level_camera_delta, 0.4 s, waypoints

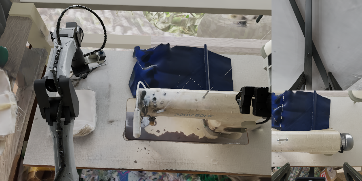R 315 506 212, 2 88 47, 100 -1 -4, 93. L -233 809 462, -1 100 0, 42 0 -91, 40. Camera 822, 0 91 42, 100 0 0

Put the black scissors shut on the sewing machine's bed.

L500469493501500500495
